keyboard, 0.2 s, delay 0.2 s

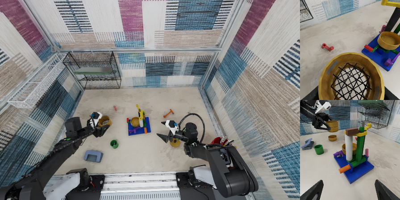R 61 666 303, -90 14 40, 41 2 91, 81. L -301 667 342, 51 50 70, 80 1 -60, 70. Camera 794, -1 78 62, 100 1 0

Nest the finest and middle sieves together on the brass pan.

L> d22 r1 w2 e4 x41
